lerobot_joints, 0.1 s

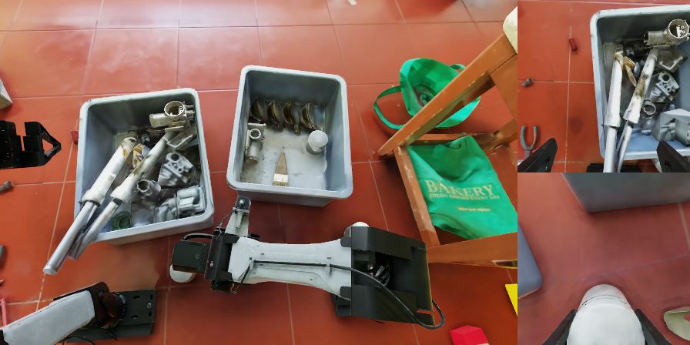R joints 78 112 73 -52 24 93, 139 10 42, 40 -10 -91, -26 -96 -1, 55. L joints 14 77 97 -85 7 10, 272 357 310, 43 -1 -90, 3 -100 2, 95. Camera 40 -2 719, 38 -7 -92, -8 -100 5
{"right_j1.pos": 78.1, "right_j2.pos": 111.7, "right_j3.pos": 72.6, "right_j4.pos": -51.6, "right_j5.pos": 24.4, "right_j6.pos": 93.3, "right_grip.pos": 58, "left_j1.pos": 13.9, "left_j2.pos": 77.4, "left_j3.pos": 96.6, "left_j4.pos": -84.7, "left_j5.pos": 6.6, "left_j6.pos": 10.4, "left_grip.pos": 100}

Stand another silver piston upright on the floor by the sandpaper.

{"right_j1.pos": 77.9, "right_j2.pos": 112.3, "right_j3.pos": 72.1, "right_j4.pos": -52.1, "right_j5.pos": 23.3, "right_j6.pos": 93.1, "right_grip.pos": 22, "left_j1.pos": 13.9, "left_j2.pos": 77.4, "left_j3.pos": 96.6, "left_j4.pos": -84.7, "left_j5.pos": 6.6, "left_j6.pos": 10.4, "left_grip.pos": 100}
